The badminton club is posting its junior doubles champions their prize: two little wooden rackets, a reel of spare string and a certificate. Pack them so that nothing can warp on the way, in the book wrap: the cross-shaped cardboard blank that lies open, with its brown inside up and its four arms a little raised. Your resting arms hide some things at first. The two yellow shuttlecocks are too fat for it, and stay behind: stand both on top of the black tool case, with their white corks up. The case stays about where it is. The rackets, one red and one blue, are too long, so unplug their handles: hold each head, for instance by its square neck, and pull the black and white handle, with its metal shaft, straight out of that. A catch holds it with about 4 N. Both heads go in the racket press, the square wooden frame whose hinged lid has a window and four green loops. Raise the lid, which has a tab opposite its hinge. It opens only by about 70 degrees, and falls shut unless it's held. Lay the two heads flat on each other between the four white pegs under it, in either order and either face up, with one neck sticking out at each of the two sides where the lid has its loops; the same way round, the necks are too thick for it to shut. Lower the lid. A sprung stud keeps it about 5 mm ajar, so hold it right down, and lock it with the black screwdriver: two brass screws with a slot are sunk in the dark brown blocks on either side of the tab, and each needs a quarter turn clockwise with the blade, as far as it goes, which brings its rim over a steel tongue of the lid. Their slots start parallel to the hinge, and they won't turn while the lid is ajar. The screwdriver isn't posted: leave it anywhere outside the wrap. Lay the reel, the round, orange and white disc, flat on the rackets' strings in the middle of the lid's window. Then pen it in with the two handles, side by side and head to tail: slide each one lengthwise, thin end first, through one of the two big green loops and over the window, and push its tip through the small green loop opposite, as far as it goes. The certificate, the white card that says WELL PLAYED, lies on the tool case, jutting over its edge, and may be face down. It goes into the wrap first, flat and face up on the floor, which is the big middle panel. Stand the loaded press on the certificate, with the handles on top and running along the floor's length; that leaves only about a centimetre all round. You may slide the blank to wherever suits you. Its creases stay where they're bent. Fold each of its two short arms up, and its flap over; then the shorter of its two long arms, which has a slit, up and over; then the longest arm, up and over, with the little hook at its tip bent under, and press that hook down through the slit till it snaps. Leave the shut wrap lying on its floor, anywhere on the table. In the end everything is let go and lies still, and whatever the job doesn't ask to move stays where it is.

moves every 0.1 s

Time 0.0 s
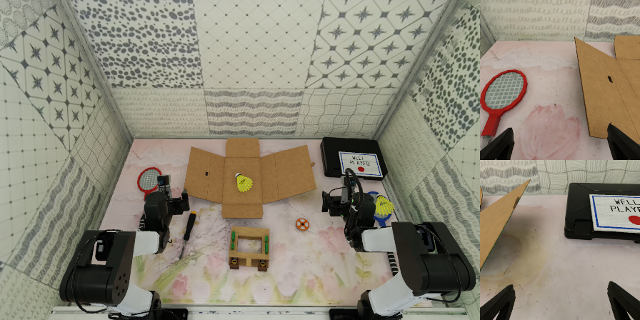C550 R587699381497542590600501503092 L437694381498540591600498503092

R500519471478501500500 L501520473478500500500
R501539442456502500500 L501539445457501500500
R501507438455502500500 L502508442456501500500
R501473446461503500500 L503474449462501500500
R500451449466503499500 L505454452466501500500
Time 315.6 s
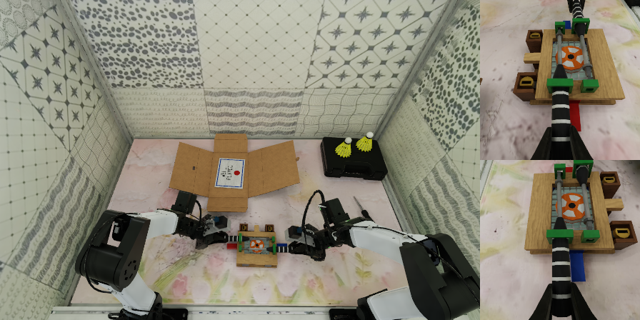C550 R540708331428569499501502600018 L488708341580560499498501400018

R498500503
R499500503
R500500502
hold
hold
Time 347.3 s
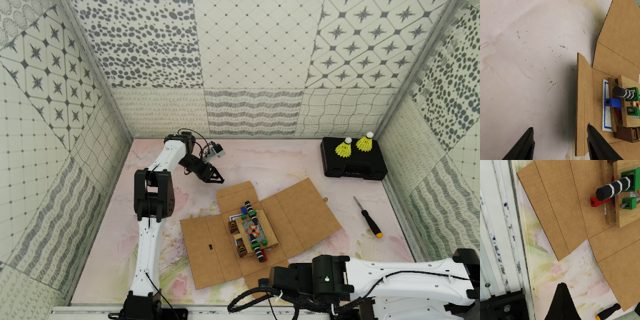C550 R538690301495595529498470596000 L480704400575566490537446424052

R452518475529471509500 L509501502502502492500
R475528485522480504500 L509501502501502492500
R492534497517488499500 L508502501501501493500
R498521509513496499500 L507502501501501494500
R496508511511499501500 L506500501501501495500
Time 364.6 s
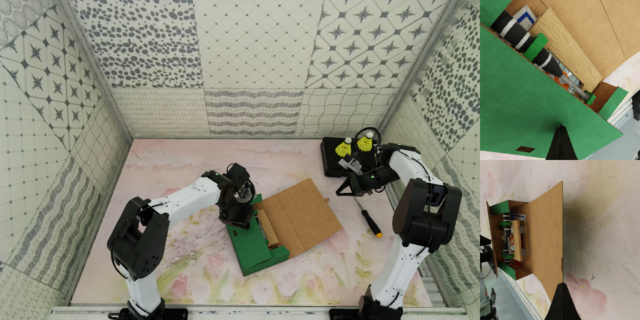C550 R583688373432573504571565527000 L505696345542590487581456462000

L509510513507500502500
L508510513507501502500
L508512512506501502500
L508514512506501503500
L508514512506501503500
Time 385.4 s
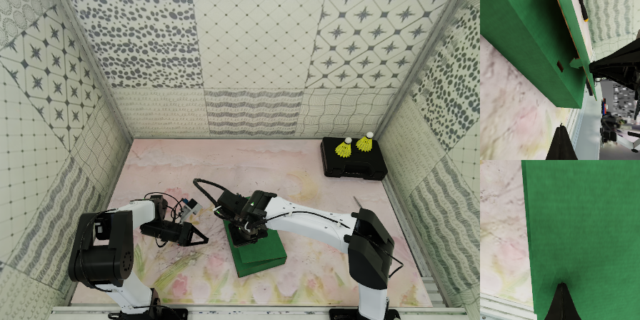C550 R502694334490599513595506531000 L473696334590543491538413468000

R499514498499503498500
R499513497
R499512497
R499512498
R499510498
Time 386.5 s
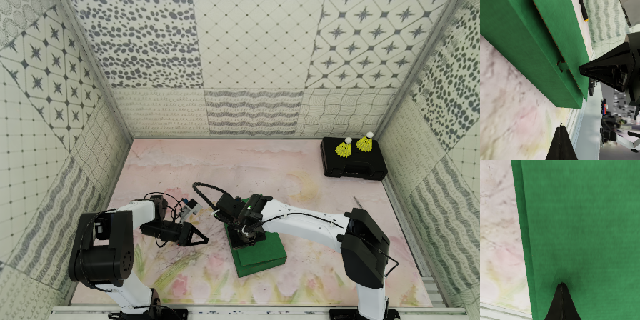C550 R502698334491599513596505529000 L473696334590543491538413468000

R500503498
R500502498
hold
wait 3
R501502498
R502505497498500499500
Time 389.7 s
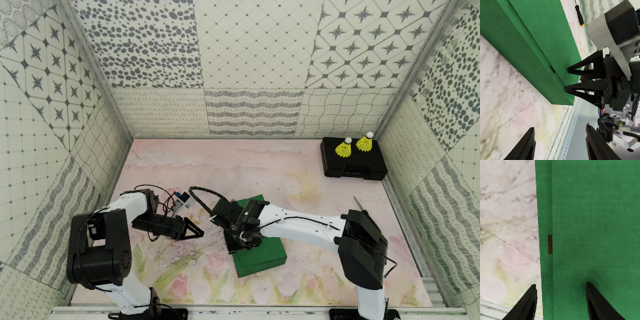C550 R498699332487598514595508531048 L469689336590543493539413469050

R526480496497501490500 L492481493
R520471498498502493500 L498490492
R508464505 L498493495
R502467507502502502500 L498494498
R503470507503501502500 L498495499
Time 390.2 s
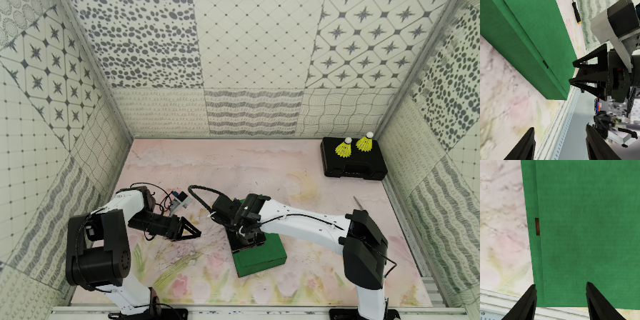C550 R502694330495599509595502530049 L467685334590542490538412470050

R504473506503501502500 L498495501
R502470507503501503500 L498497502
R500469508504501504500 L499499501
R500470507504501504500
R501471507503501503500
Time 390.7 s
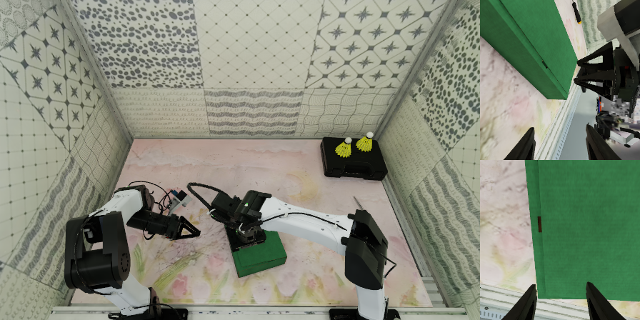C550 R502691330495599509595502530049 L467684334590543491539413468050

R501471507503501503500
R501472507504501504500
R502477506503501503500
R503481505503501502500
R503480506503501503500
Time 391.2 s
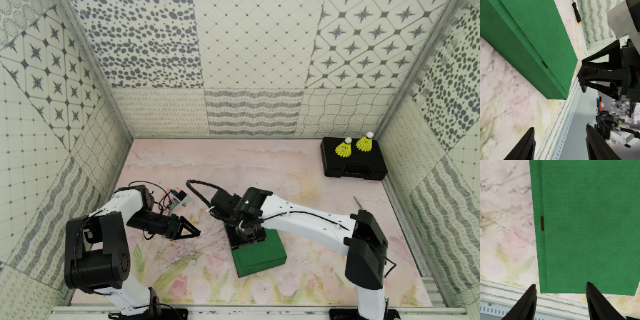C550 R502688330495599510595502530049 L467684334590543491539413468050

R502481506503501503500
R502481506503501503500
R501481506503501503500
R501483506503501503500
R502486505503501503500
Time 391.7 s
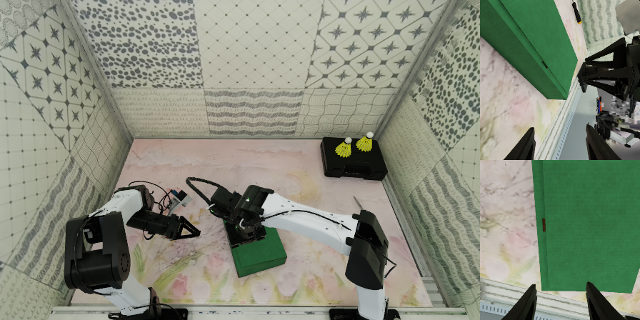C550 R502685331494599511595503530049 L467684334590543491539413468050

R502490503502501502500
R501494502
hold
hold
hold
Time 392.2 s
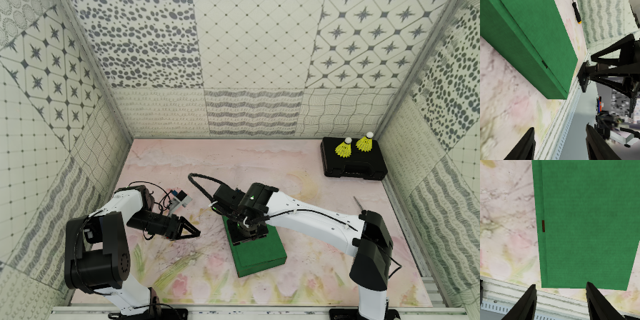C550 R502683331492599513596504529049 L467684334590543491539413468050

hold
hold
hold
hold
hold
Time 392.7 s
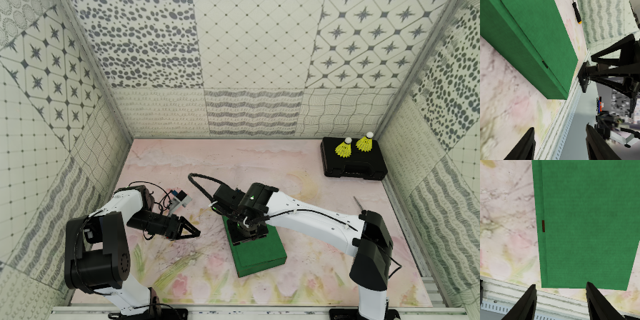C550 R502683331492599513596504529049 L467684334590543491539413468050

hold
hold
hold
hold
hold
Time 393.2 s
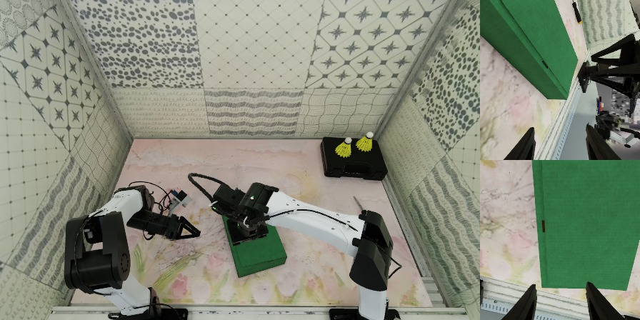C550 R502683332492599513596504529049 L467684334590543491539413468050

done
